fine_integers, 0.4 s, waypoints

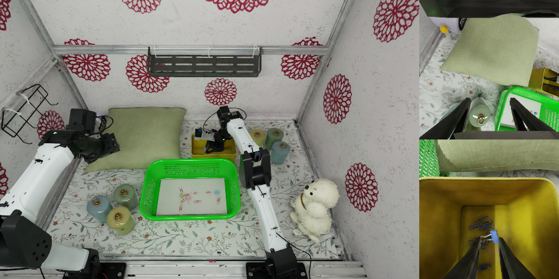R 513 -73 57, 3 55 -84, 100 0 4, 30. L 362 292 234, 55 -2 -84, 33 -91 24, 70. Camera -143 -77 861, 67 0 -75, 0 -100 1
51275,-7299,5674,-18966,-19163,-6032,2961,36180,29167,23354,28248,5940,8335,6956

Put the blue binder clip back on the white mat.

51259,-7136,6619,-18777,-19151,-6270,2454,36165,29154,23344,28252,5936,8312,7044
